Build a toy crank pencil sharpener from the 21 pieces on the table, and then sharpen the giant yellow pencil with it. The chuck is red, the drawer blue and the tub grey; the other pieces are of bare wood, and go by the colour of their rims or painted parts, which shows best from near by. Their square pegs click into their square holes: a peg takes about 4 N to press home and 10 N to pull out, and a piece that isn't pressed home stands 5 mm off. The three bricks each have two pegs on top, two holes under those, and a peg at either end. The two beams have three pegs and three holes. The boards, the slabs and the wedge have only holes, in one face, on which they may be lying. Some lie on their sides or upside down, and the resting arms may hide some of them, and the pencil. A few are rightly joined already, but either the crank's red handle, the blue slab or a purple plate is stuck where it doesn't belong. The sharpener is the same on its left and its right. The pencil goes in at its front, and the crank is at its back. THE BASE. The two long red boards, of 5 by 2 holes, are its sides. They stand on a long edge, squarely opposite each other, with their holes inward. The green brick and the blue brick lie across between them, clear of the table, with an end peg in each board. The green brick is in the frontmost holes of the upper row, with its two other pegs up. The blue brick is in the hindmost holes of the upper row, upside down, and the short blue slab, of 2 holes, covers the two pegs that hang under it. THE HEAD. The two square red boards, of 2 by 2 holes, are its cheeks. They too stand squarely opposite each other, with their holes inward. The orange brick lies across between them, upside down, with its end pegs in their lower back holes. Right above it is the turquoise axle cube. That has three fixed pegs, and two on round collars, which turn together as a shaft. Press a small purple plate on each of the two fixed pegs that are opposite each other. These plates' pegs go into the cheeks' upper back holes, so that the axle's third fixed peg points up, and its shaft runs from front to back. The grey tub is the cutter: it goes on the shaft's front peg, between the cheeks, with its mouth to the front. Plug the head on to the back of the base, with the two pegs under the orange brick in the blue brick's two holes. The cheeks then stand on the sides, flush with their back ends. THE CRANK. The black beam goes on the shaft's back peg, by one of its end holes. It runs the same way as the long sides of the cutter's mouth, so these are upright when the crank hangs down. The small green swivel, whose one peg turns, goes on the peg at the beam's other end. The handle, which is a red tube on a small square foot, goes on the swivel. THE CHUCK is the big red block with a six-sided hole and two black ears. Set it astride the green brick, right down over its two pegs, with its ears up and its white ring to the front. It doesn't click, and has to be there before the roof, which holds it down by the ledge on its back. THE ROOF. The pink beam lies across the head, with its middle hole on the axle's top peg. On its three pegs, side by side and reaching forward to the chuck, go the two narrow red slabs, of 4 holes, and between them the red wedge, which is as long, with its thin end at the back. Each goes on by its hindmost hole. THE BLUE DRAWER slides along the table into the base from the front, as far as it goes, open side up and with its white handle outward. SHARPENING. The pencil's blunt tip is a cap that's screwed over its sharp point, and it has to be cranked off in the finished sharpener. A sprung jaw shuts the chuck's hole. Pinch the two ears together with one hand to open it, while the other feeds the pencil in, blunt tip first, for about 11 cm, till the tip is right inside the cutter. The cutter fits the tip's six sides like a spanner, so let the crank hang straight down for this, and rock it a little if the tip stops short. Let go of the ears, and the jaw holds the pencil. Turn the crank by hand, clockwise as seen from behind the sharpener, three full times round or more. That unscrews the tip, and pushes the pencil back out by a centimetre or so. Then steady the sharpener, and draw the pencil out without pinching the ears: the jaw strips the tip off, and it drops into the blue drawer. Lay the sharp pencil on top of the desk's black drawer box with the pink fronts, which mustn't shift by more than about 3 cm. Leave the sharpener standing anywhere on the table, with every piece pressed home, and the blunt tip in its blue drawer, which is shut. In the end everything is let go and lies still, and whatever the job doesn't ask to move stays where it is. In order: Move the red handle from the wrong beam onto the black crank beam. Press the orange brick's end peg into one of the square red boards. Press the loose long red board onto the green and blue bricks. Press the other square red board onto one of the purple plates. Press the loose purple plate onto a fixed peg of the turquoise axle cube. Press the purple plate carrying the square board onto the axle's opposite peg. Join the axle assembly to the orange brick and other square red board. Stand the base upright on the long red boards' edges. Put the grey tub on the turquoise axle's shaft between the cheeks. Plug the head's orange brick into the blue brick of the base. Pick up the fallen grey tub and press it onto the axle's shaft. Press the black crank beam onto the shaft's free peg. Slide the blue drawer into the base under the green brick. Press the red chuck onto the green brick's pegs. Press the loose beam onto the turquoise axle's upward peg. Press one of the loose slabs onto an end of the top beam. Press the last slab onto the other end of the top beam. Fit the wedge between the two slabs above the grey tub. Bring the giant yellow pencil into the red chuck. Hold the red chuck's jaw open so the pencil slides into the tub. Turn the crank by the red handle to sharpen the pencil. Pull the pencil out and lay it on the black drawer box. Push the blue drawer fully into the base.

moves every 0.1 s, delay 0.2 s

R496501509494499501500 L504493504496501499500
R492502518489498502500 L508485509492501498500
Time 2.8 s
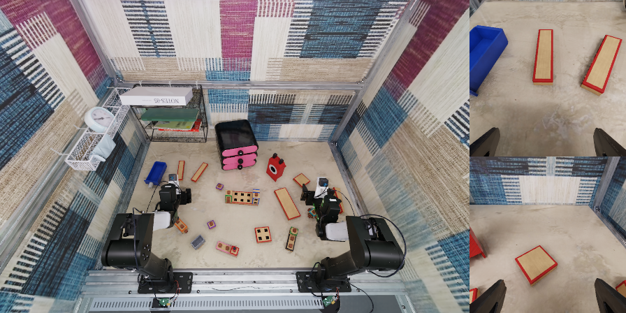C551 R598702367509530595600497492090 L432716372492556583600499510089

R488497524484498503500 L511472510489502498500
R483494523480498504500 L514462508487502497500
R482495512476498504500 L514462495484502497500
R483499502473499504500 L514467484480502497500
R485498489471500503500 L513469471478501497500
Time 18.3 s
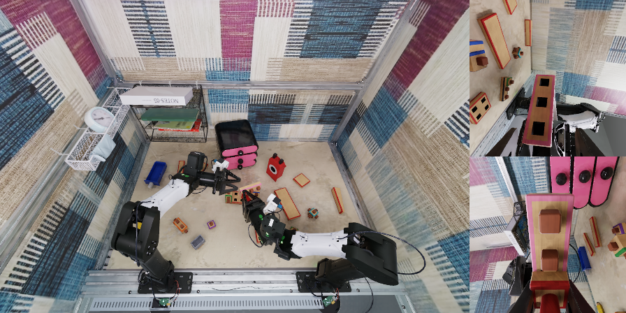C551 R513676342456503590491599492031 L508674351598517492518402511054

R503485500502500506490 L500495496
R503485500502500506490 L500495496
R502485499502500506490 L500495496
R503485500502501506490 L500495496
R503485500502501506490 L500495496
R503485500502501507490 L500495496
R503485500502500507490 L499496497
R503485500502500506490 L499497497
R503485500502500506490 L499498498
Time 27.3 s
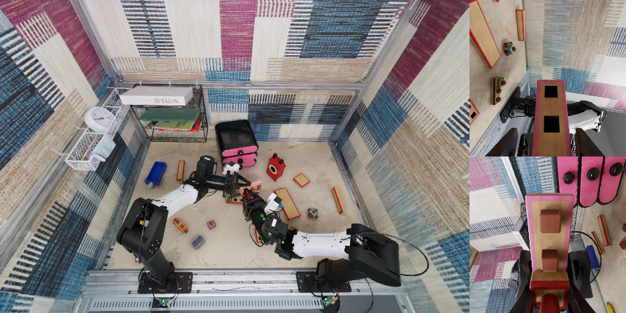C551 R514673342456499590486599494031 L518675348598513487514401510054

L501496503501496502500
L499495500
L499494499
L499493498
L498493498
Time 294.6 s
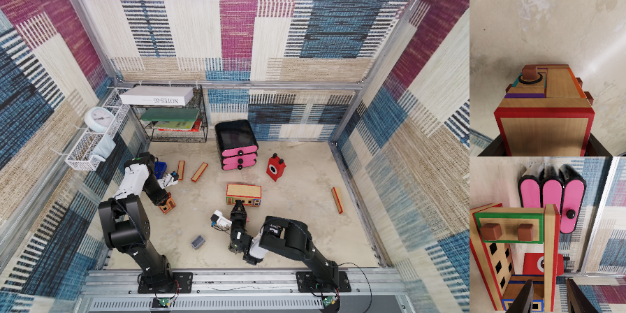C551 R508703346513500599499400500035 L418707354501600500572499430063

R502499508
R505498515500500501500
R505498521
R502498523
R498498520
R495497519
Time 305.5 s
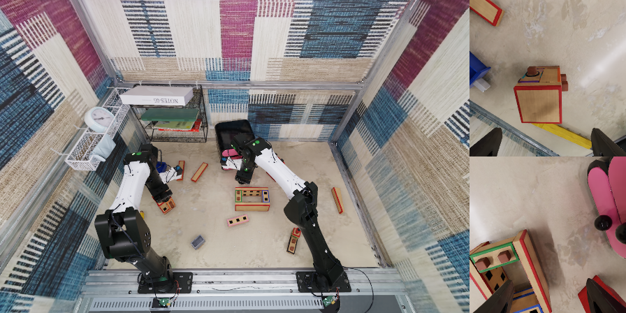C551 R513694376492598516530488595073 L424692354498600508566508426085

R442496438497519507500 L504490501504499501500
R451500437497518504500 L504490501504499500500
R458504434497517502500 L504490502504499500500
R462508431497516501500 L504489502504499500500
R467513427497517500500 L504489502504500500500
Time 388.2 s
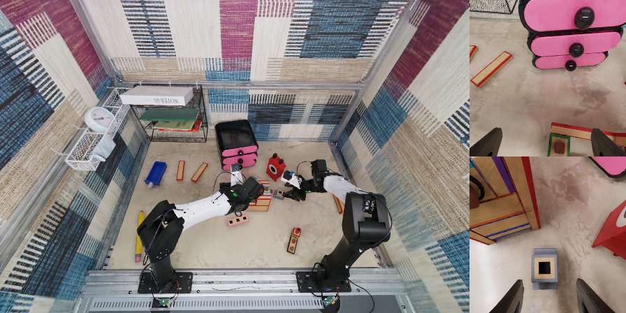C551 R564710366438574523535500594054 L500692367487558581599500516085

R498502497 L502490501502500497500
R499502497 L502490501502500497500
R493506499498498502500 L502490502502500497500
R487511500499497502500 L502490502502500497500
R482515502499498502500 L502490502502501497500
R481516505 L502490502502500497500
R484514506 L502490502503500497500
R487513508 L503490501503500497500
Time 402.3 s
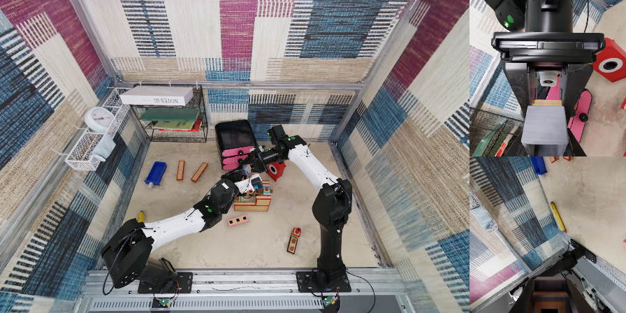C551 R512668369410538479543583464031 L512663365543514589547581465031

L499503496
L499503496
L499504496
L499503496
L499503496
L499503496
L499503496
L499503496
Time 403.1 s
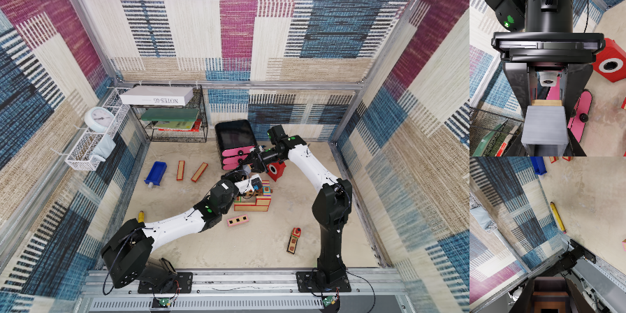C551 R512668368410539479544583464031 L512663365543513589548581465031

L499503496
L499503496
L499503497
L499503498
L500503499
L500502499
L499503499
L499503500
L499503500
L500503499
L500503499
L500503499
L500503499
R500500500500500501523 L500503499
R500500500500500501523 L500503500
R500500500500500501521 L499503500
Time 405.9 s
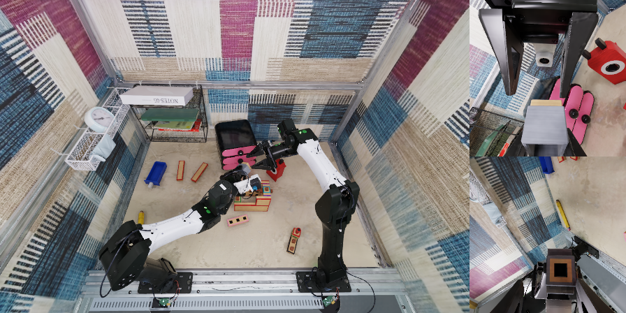C551 R521658370408536482540585465053 L511662364544512589548581466031

R506527498494496495500
R499529497493497495500 L501499502
R496528499495497496500 L501498502
R496528502496497496500 L501498502
R496528503496497496500 L501498501
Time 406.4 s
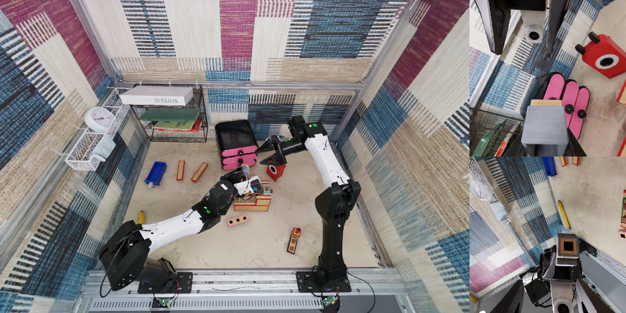C551 R528655371408535483539586466053 L511664364544515589545582464031

R496527503496498496500 L502498501
R495527504496498496500 L502498501
R495527504496498496500 L501498502
R495527504496498496500 L501498502
R495527504497498496500 L501498502
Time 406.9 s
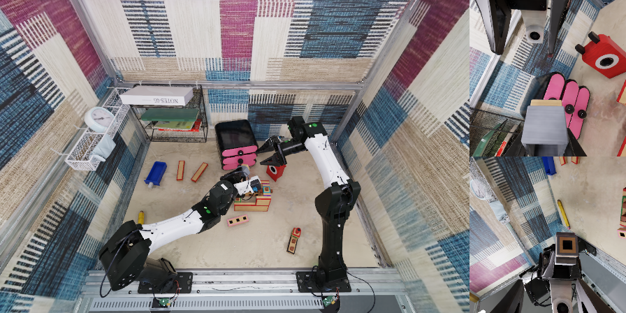C551 R528655370408535483539586466053 L511664364544515589545582464031

R495527504497498496500 L502498501
R495527504496498496500 L501498502
R500500500500500500500 L501498502
L501498502
L502498501
R498504500 L502498501
R499507500 L501498502
R499507501 L501498502
R499507501 L501498502
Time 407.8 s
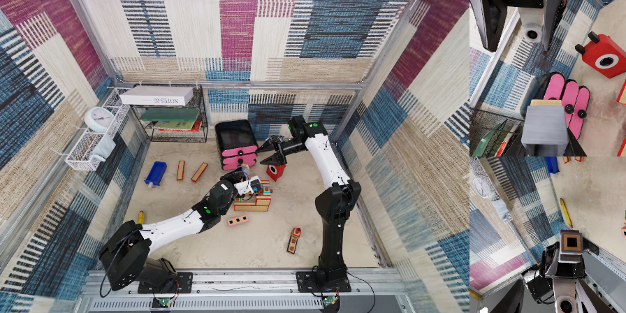C551 R528653370407534483538586466053 L511664364544515589545582464031

R499507501 L501498501
R499507501 L501498502
R499508501 L501498502
R499508501 L501498501
R499508501 L501497501
R499508501 L501497501
R499508501 L501497502
R499508501 L501497501
R504514503507498499500 L506486505498504499490
R509519504514496500500 L511474509495508499490
R519530507527492501500 L516475511488517497490
R528536510539489503500 L517485511481523496490
R536544508553484504481 L516519503472529496490
R541550505562481504481 L517546495465533495490
R542552498569478504489 L513559484460535492490
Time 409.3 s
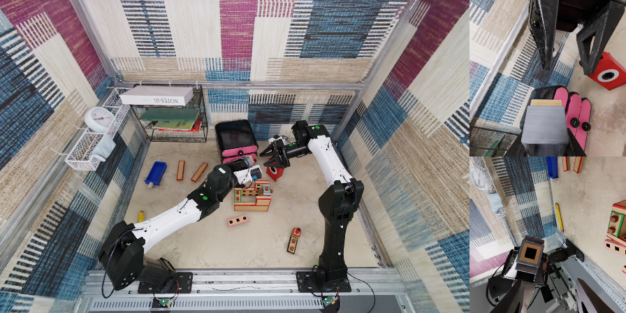C551 R534660372408535485537592488049 L514654369555521581541577452031

R542552494573476503500 L509556478459534488490
R540551487575475503500 L504543473459533481490
R539552482576474502500 L500533471459531477490
R536552476576473501500 L496536472462528475490
R532552472575473501500 L493541473464526474490
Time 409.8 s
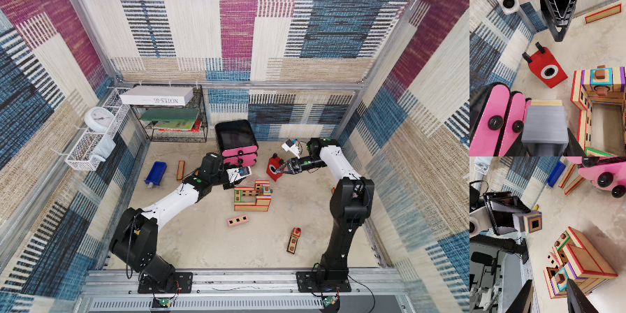C551 R551677370408539493527576559035 L514677369580544541522541412031

R519546474564477500500 L498542473471521477490
R506539477552480499500 L503542475478517481490
R494528486535486498500 L517523481487512485490
R487519493521491498500 L527507489495508489490
R488514496511495497500 L530495494499506491490
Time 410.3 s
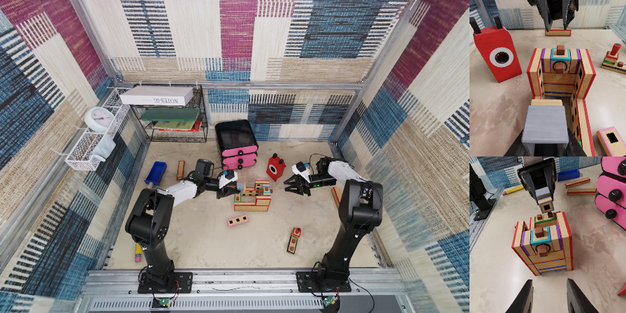C551 R560691360408540501508516598035 L510698362593535506507498400031

R491511496504497498500 L529493495500504494490
R496510496 L522496498499502495490
R498510495497499498500 L517497500499501497490
R498509493496499498500 L511498502
R498509493495499498500 L507499503
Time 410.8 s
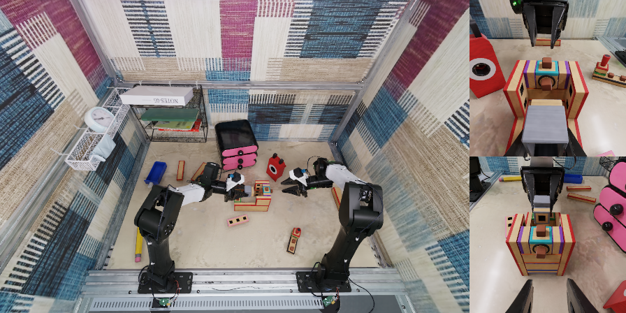C551 R557692361409541504503498600035 L520698359596528499501495400031

R498509493495499498500 L504499504
R498509492495499498500 L503500504
R498509493495499498500 L504500504
R498509492495499498500 L504500504
R498509493495499498500 L503500504
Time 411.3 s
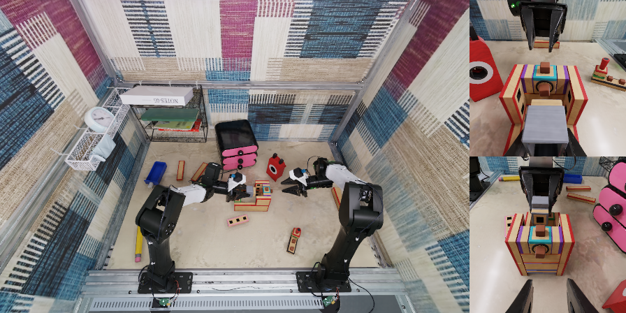C551 R557692361409541504503497600035 L521698359596527499500494400031

R497509492495499498500 L503500504
R498509492495499498500 L503500504
R498509492495499498500 L504500504
R498509492495499498500 L503500504
R498509492495499498500 L503500503
R497509492495499498500 L503500502
R498509492495499498500 L503500502
R498509492495499498500 L502500502
R498509492495499498500 L502500502
R498509492495499498500 L502500502
R497509492495499498500 L502500502
R498509493495499498500 L502500502
R498507494496499499500 L502500501
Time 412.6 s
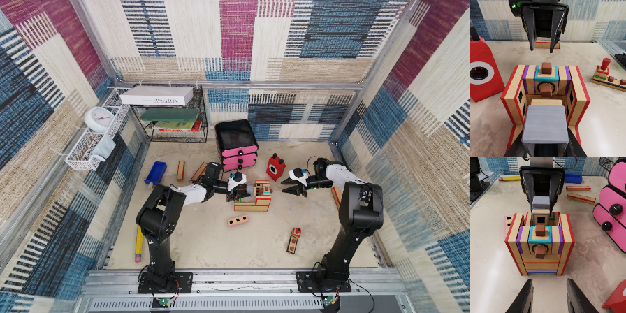C551 R557693361409541504503498600035 L521698359596527499500494400031

R499505496497499499500
R499505496497499499500
R499505496497499499500
R499505496497499499500
R499505496497499499500
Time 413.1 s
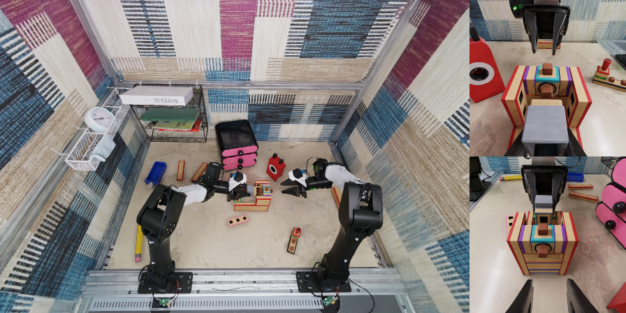C551 R557693360409541503503499600035 L522698360596527499501494400031

R499505496497499499500
R499505497
R500504498
R500504499
R500503499
R500503500
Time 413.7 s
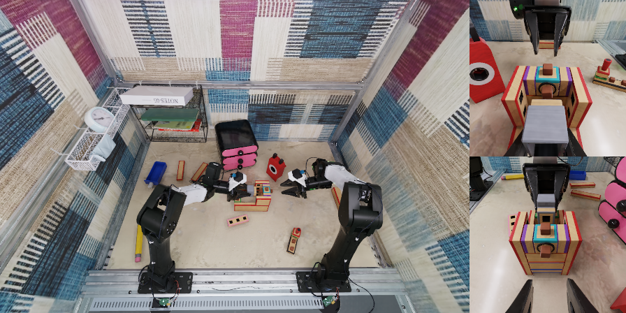C551 R556694359409542502502501600035 L522698360596527499501494400031

R500503500
R500503500
R500503500
R500503500
R500503500
R500503500
R500503500
R499502500
R499498499499501502500
R498496499
R498496499
R498495500
R499495501
R499495501
R499495501
R499495501
R499495501
R499495501
R499495501
R499495501
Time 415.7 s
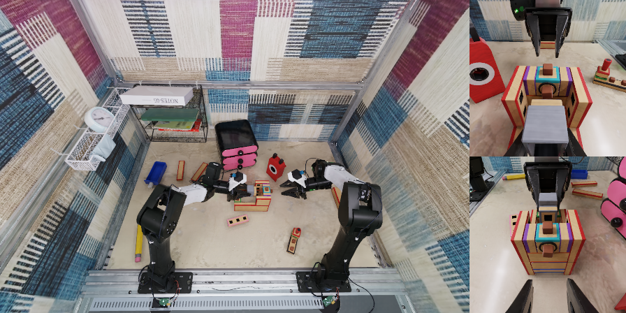C551 R556695358409542501502503600035 L522698360596527499501494400031

R499495501
R499495502
R500495502
R500494502503500502500
R494496501503500502500
R489497501504500502500
R485498501504500502500
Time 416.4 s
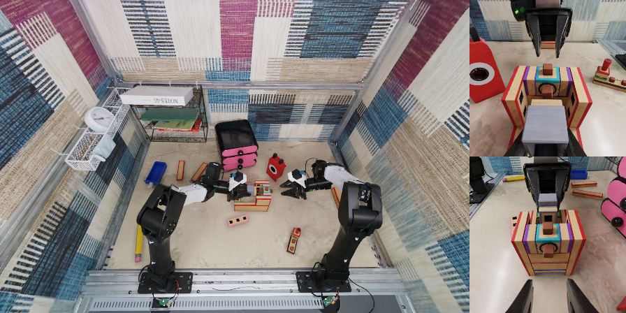C551 R556695358409541501503504600035 L522698360596527499501494400031

R484497503505500502500
R484496506506501502500
R484497506505501502500
R484498507505501501500
R486497508505502501500
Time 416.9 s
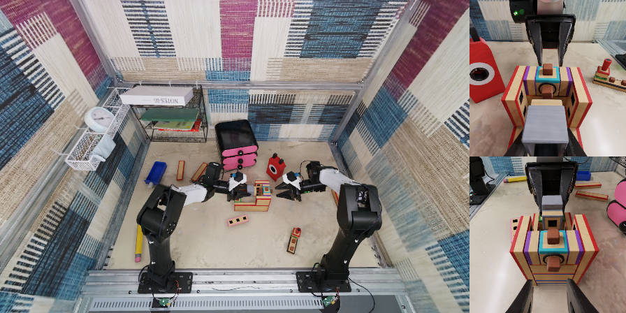C551 R550697357409541500501504600035 L522698360596527499501494400031

R489496508505502501500
R492495507505502501500
R495493508505501501500
R498493507505501501500
R499493506505501501500
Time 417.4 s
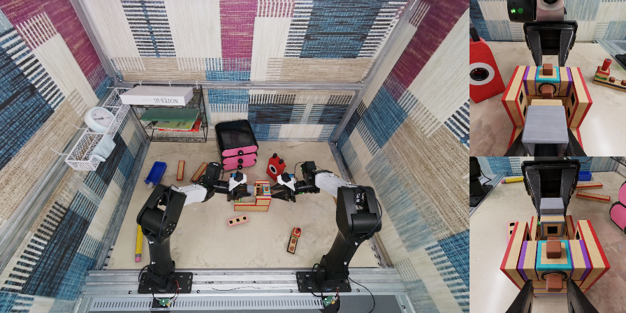C551 R545698357408540500502504600035 L522698360596527499501494400031

R500493505505500501500
R500493504504500501500
R500493504504500501500
R500493504504500501500
R500493504504500501500
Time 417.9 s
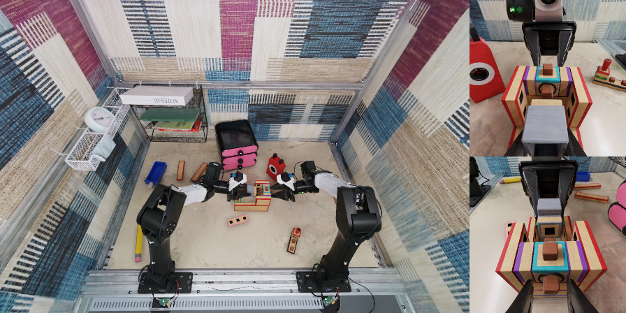C551 R545698358408540501503503600035 L522698360596527499501494400031

R500493504504500501500
R500493504504500501500
R500493504504500501500
R500493504504500501500
R500493504504500501500
R500494503504500501500
R500496503
R500498502
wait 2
R500500501500500500466
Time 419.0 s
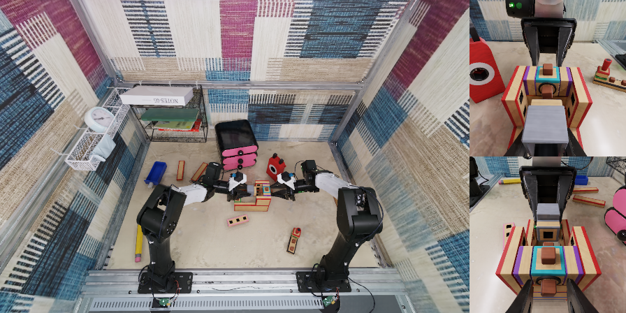C551 R545697358408539502503500600035 L522698360596527499501494400031

R500500501500500500466
R500500501500500499477
R500500501500500499477
R500500501500500500477
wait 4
L503500501497500500490
L506500501495501500490
L508501502493501499490
L508502500491501500490
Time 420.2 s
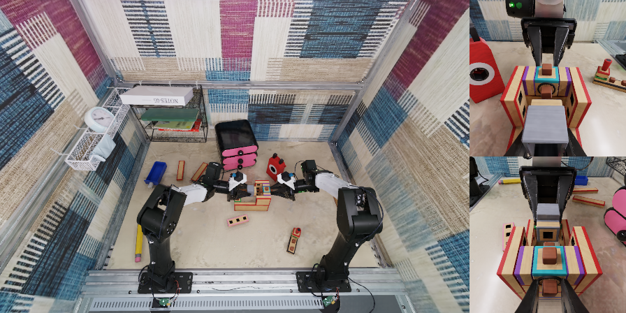C551 R545697359408539503503500600023 L522698360596527499501494400031

L505502498492501500490
L503500497495501500490
L501500497496501500490
L500500497497501500490
L500500497497501500490
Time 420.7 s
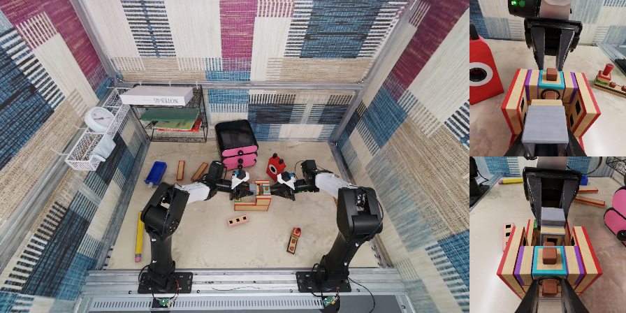C551 R545697359408539503503500600023 L525698361596526498501489401031

L500500496497501500490
L500501497497501500490
L500500497
L500500497
L500500496
L500500497
L500500497
L500500497
L501500496497502499490
L501500496496503499490
L501500496497503499490
L501499496497503499490
L500499495498502499490
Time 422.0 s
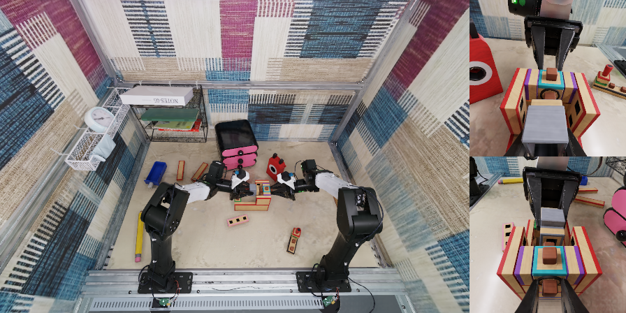C551 R545696359408540503503499600023 L525698361596526497501487401031

L500499496498502499490
L500500496
L500500496
L500500496
L500500496
L500500496
L500500496
L500500497
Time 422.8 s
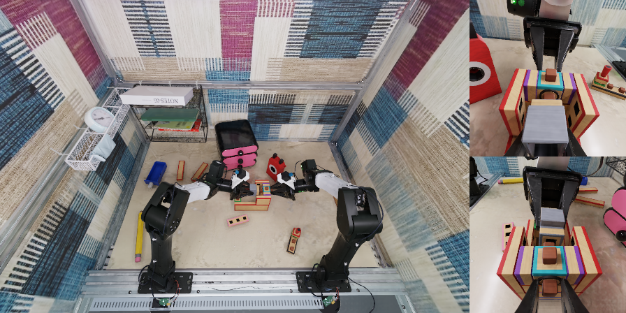C551 R545696359408540503503499600023 L525698361596526496500486401031

L500501498
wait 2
L501501499
L501502499
L503501500
L505501500
L507500500
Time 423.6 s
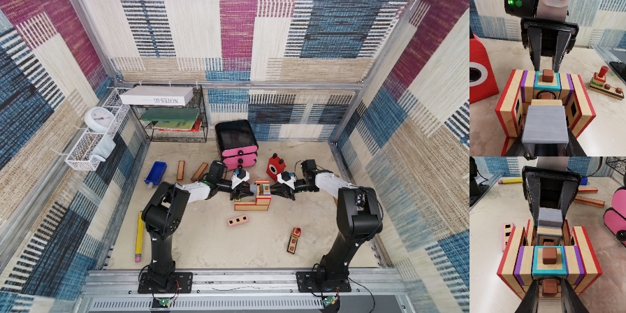C551 R545697359408540503503499600023 L525698360597525494498485401031

L507499501
L505498502
L503498502
L503498502
L503498502
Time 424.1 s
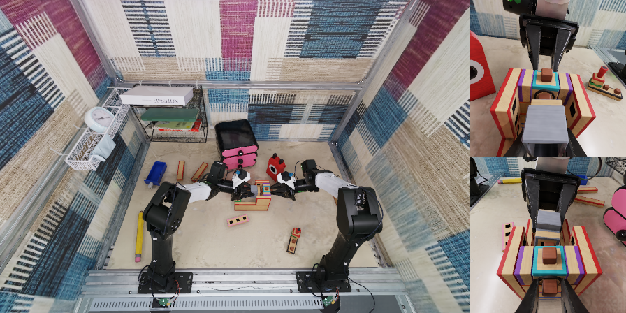C551 R545697359408540503503500600023 L526699360596526494498483402031

L503498502
L503498502
L503498502
L503498502
L503498502
L503498502
L503498502
L503498502
L502498501
L502498501
L502498501
L501498501
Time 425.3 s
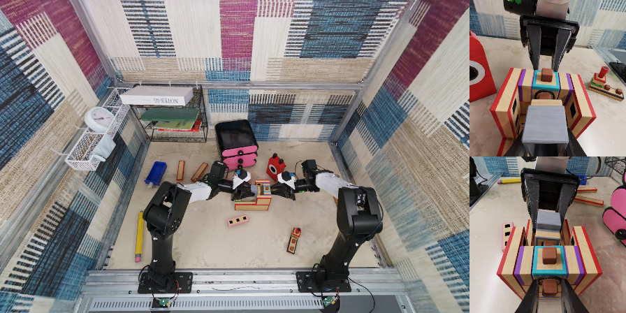C551 R545697359408540503503500600023 L526699360596526494498483401031

L501498501
L501498501
L501498501
L501498501
L501498501
L501498501
L501497501
L502497502
L502496503
L502495503
L502495503
R499500498 L502495502
R499500498 L502494503
R499500498 L502494503
R499500498 L502493503
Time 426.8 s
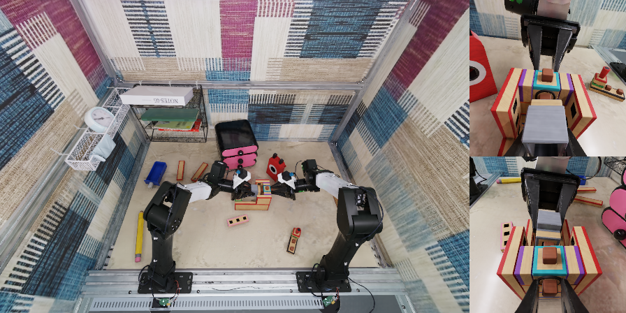C551 R545697359408540504503499600023 L527699360596526494499483401031

R498500497 L502493503
R498500497 L502493503
R498500497 L502492503
R498500497 L503492502
R498500497 L504493501
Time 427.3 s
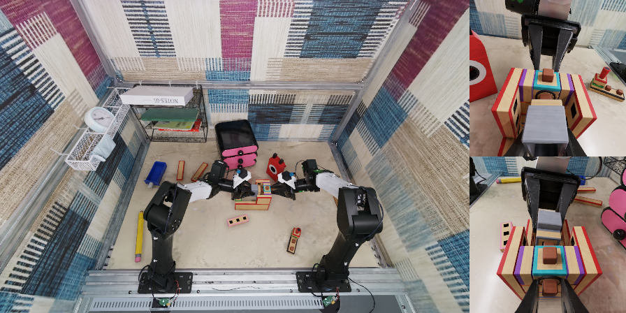C551 R545697360408540504504499600023 L527699361596526494499483402031

R498500497 L505493500
R498500497 L506493499
R498500497 L505494499
R498500497 L504495499
R498500497 L504495499
R498500497 L504495499
R498500497 L504495499
R498500497 L504495499
R498500497 L504495499
R498500497 L504495499
R498500497 L504495499
R498500497 L504495499
R498500497 L504495499
R498500497 L504495499
R498500497 L504495499
R498500497 L504495499
R498500497 L504495499
R499500498 L502496500
R500500500500500500490 L500496502
L501496502
L501495502
L501494502
L502494503
L502493503
L502492503
L502492503
L502491503
L503491502
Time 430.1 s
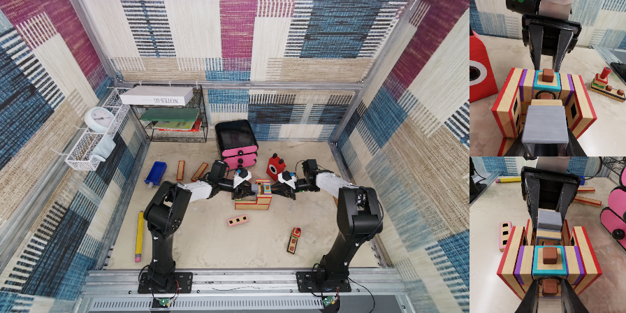C551 R546697360408540504504498600023 L527699361596527494499483402031

L504492501
L505492499
L505493498
L504494499503501499490
L503495499
L503495498
L503495498
L503495498
L503495498
L503495498
L503495498
L503495498
L503495498
L503495498
L503495498
L503495498
L503495498
L503495498
L502496500
L501497501
L501496501
L501495502
L501494502
L502493502
L502493503
L502492503
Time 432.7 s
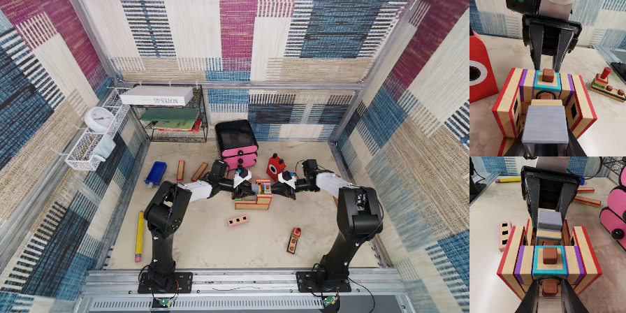C551 R546697360408540504504498600023 L527699361596527494499483402031

R499500498 L502491503
R498500498 L502491503
R498500498 L503491502503501498490
R498500498 L504492501503501498490
R498500498 L505492499503501498490
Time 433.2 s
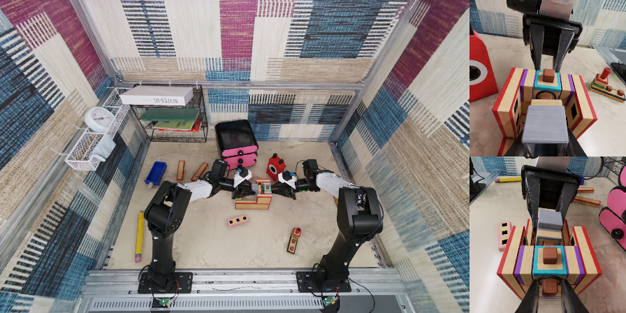C551 R546697360408540505504498600023 L527699361596527494499482402031

R498500498 L505493498503501498490
R498500498 L504494498503501498490
R498500498 L503495498503501498490
R498500498 L503495498503501498490
R498500498 L503495498503501498490
R498500498 L503495498503501498490
R498500498 L503495498503501498490
R498500498 L503495498503501498490
R498500498 L503495498503501498490
R498500498 L503495498503501498490
R498500498 L503495498503501498490
R498500498 L503495498503501498490
R498500498 L503495498503501498490
R498500498 L503496497503501498490
R498500498 L503496497503501498490
R498500498 L503496497502501498490
R499500498 L501497497
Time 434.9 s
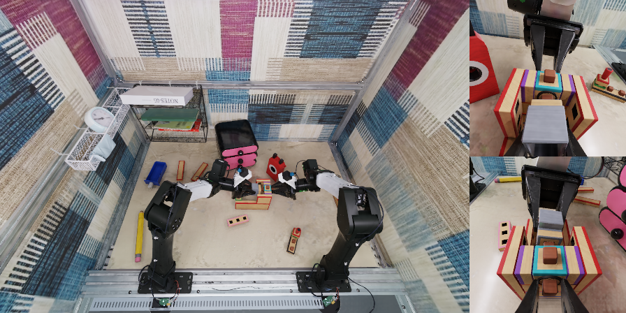C551 R546697360408540505504498600023 L528698362596527495499483401031

L498497498
L498497498
L498497498
L498497498
L498498498
L498497498
L498497498
L498498498
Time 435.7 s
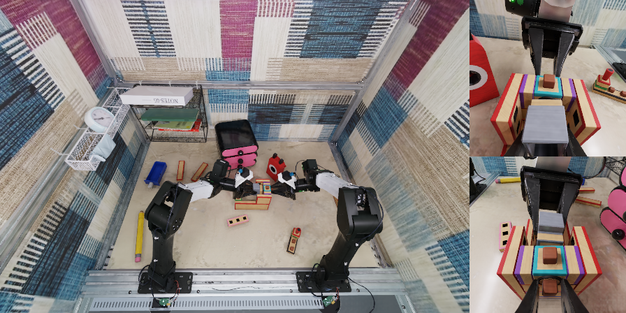C551 R546697360408540504504498600023 L529698361596527495499485401031

L498498498
L503496494501503499490
L508494490502504498490
R495498497500498502490 L513492487502506497490
R490495496500497503490 L517491484503507497490
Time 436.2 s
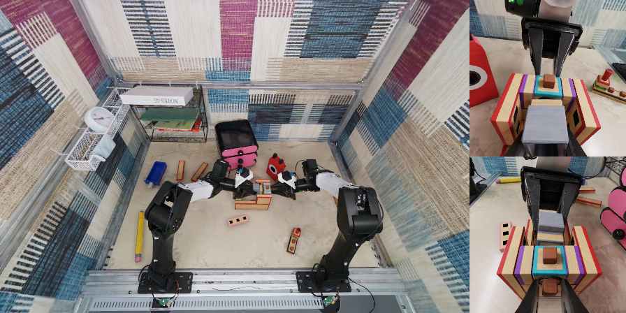C551 R546696360408540504504499600023 L529698361596527495499484401031

R486492495501496505490 L520489482503509496490
R482489493501494507490 L524487478504510495490
R483490493502495506490 L524487479503510496490
R483490493502495506490 L524487479504510496490
R483490493502495506490 L524487479504510496490
R483490493502494506490 L523487479504510495490
R488493496502496505490 L516490485503507496490
R492495498502498503490 L509493491502505497490
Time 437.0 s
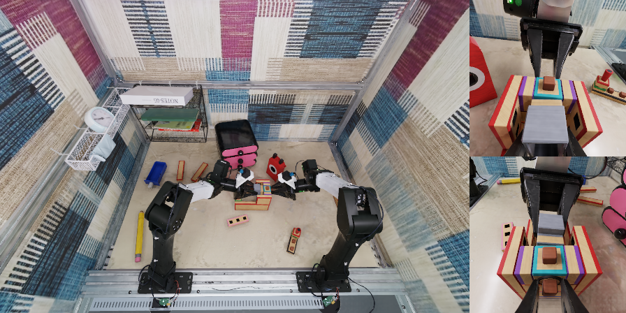C551 R546697359408539503504500600023 L529698361596527494499484401031

R496498501502499501490 L503496497502503498490
R501500503502500500490 L496499502501500499490
R500500503 L497499502
R500500502 L497499501
R500500502 L497499501
R500500502 L497499501
R500500502 L497499501
R500500502 L497499501
R500500502 L497499501
R500500502 L498499501
R500500502 L498499501
R500500502
hold
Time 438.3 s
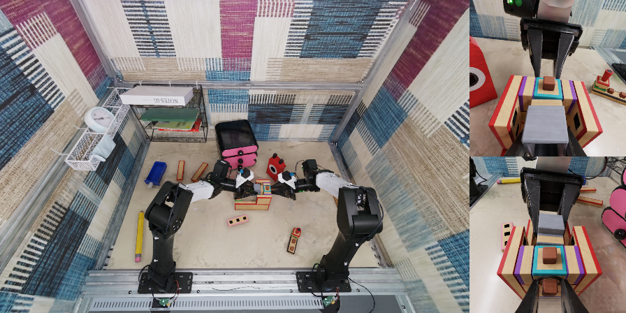C551 R546696359408539503503499600023 L529698361596526495499485401031

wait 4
L500499498
R500500501500501500514 L500499499
R500501501500501500514 L499500500500500500490
R500501501500501500512
R503502501
R504503500498502499500 L501500498
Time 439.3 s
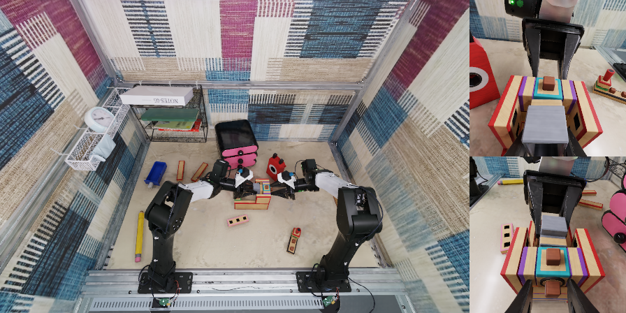C551 R545696360408538503502497600036 L529698362596526495499486401031

R504503500498502498500 L501500498
R514500501498502498500 L501500498
R523498501498502498500 L501500498
R527487496492501495518
R528479489485501492518
R511469469471501483510
